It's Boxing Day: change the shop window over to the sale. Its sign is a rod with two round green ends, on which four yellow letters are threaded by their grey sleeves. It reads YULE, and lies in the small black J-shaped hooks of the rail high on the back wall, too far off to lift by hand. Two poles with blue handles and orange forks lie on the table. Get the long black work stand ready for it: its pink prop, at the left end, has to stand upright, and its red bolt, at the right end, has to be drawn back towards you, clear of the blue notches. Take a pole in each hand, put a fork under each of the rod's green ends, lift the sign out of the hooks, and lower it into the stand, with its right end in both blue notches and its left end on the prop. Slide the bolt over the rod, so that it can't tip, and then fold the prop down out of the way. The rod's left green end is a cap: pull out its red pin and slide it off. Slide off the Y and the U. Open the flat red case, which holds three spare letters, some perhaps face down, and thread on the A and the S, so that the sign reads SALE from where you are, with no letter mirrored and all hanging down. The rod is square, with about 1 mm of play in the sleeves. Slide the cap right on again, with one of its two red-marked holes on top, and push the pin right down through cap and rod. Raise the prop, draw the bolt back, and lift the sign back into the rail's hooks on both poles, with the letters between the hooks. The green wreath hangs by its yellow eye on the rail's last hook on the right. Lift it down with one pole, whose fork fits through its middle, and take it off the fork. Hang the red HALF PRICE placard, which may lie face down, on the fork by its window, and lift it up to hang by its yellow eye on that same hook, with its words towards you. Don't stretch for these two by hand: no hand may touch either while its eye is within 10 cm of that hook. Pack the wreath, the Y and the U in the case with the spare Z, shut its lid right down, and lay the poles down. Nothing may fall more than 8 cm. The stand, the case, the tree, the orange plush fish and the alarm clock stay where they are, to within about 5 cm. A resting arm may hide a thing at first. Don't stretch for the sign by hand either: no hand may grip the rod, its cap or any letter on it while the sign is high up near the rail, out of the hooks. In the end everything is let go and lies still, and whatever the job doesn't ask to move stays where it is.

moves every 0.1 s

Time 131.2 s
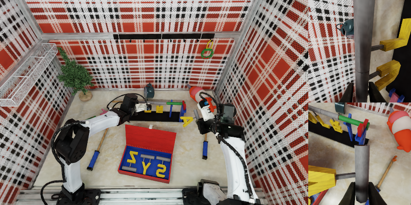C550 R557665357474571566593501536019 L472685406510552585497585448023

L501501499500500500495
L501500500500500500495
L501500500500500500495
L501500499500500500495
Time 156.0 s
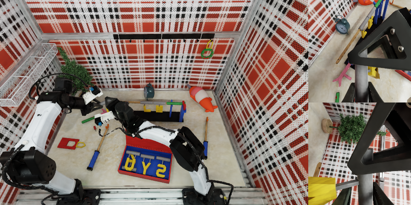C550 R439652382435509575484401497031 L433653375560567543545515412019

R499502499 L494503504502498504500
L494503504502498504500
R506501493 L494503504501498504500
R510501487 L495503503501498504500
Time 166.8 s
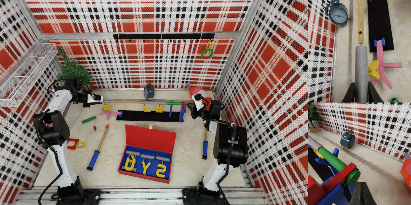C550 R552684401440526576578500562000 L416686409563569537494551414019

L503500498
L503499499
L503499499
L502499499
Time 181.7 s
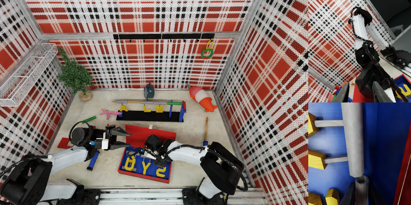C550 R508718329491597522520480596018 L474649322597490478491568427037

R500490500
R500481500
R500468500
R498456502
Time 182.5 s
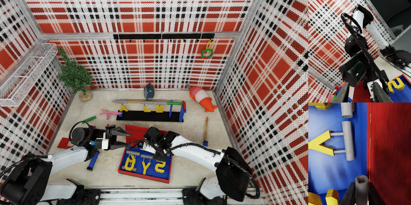C550 R506701330487597522520481596018 L474649322597490478491568427037

R498466487493485507500
R494463486492480511500
R490460485492478514500
R488459483492476516500
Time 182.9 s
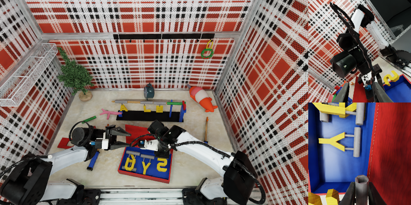C550 R506693328478597513509488599019 L474649322597490478491568427037

R488460482491475516500
R488460481492475517500
R487459480493475519500
R487460479495475520500
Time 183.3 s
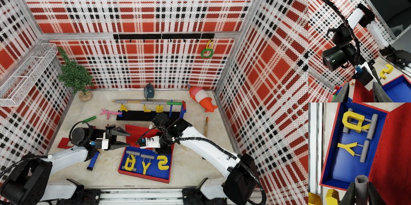C550 R503683325461592498488497599019 L474649322597490478491568427037

R487459478496475521500
R487457479498476522500
R487456479499476523500
R488456479500477524500 L509499498
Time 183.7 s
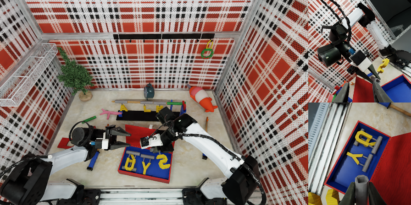C550 R500675322449585488471496596019 L474649322597490478491568427037

R488455479500478525500 L518498496
R488455479501479526500 L523496496
R488454480502479526500 L523491500501497499500
R489455480503480526500 L515491506502495498500
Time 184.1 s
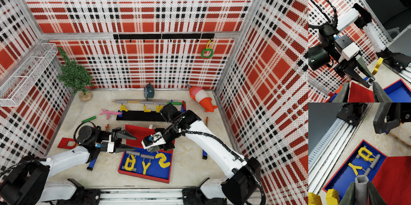C550 R497665319434572477455487588019 L480650318596491474486567427037

R489455480504481527500 L508492508501494498500
R490457480504482527500 L502493508501495498500
R490456481505484527500 L501492506501496498500
R490454482505485528500 L500492505502497498500
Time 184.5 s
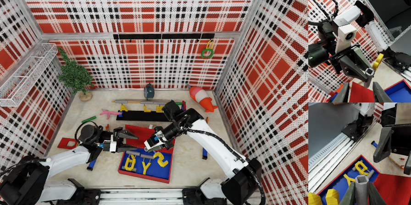C550 R494657316424558469446473580019 L482650319597491476488566426037

R491454482506486527500 L500492504502497499500
R494462485505489522500 L500492503502498499500
R495464486505490520500 L500493502
R496467488505491519500 L500497502
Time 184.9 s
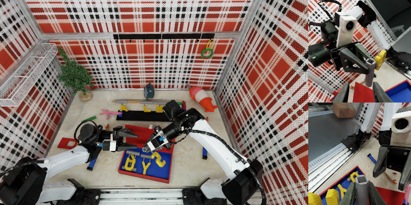C550 R492651313419546463444462574019 L482648320597490478490568427037

R496467489505492518500
R496470489504493517500
R498473490503494514500
R498474491503494513500
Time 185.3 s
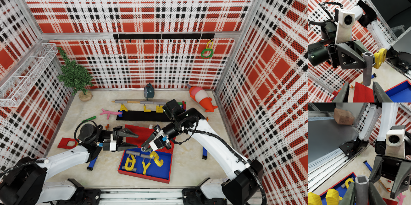C550 R490647312417538460445454570019 L482648320597490478490568427037

R499475490503494513500
R498474490503494513500
R498476491503495512500
R499479492502496510500
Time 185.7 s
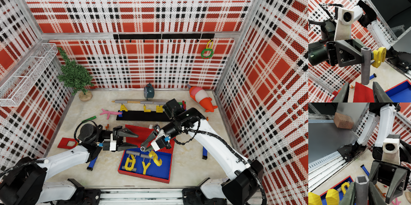C550 R490644312416533458446449567019 L482648320597490478490568427037

R500481492502496508500
R500483492502497507500
R501484493501497506500
R501485493500498505500
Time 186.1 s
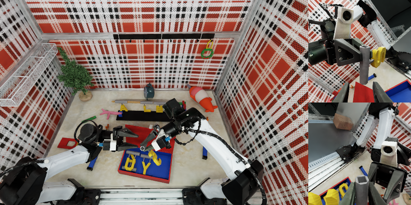C550 R489643312415532457447447566019 L482648320597490478490568427037

R501486493500498505500
R501488493500498504500
R501491495500499503500
R501494497
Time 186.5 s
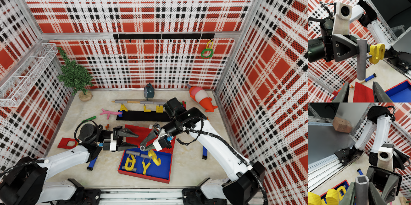C550 R489640311415528456448444565019 L482648320597490478490568427037

R501498498
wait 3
R500502501
R500502501
hold
R500502500
hold
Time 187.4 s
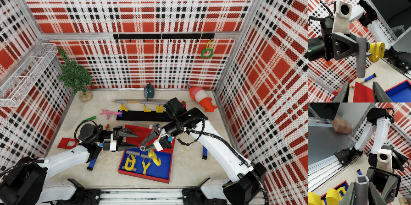C550 R490639310414527456449444565019 L482648320597490478490568427037

hold
R500502500 L508498497
L514496495
L515497495
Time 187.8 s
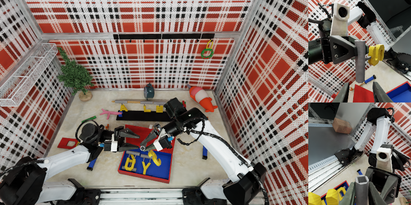C550 R490639310414527456449444565019 L484647318596490475489569428037

L514498499
L512500502499496500500
L512499503499496500500
L509500503499496500500
